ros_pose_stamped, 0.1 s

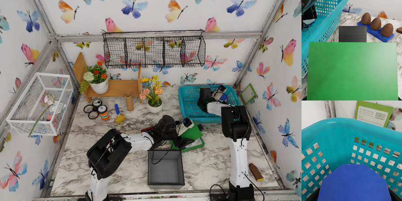R 566 -399 63, 46 -82 -33, -87 -50 1, 72. L 291 -134 113, 20 -89 -42, -97 -24 3, 78. Camera -132 63 886, 65 -1 -76, -2 -100 -1
right_pose: {position: {x: 0.5663, y: -0.3992, z: 0.0628}, orientation: {x: 0.706, y: -0.407, z: 0.499, w: 0.295}}
right_gripper: {position: 0.0722}
left_pose: {position: {x: 0.2915, y: -0.1335, z: 0.1131}, orientation: {x: 0.668, y: -0.512, z: 0.416, w: 0.345}}
left_gripper: {position: 0.0782}

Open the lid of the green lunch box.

right_pose: {position: {x: 0.5664, y: -0.3992, z: 0.0629}, orientation: {x: 0.707, y: -0.406, z: 0.498, w: 0.296}}
right_gripper: {position: 0.0715}
left_pose: {position: {x: 0.2950, y: -0.1368, z: 0.1258}, orientation: {x: 0.654, y: -0.512, z: 0.435, w: 0.347}}
left_gripper: {position: 0.0367}
